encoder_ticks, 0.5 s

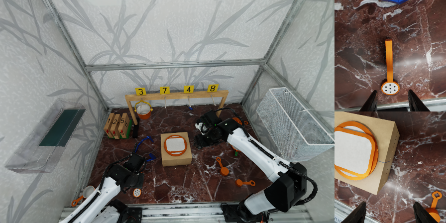R joints 28 91 83 -64 -9 14, 297 -116 178, 18 29 -94, 30 -93 -22, 63. L joints -29 56 38 -64 -3 -23, 143 233 77, 15 -3 -99, -12 -99 1, 43. Camera -54 50 869, 65 1 -76, -2 -100 -3
2368,3088,2998,1320,1942,2203,63,1715,2682,2483,1321,2010,1789,43

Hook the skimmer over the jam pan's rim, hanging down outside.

2368,3088,2998,1320,1942,2203,64,1720,2683,2479,1321,2011,1788,44
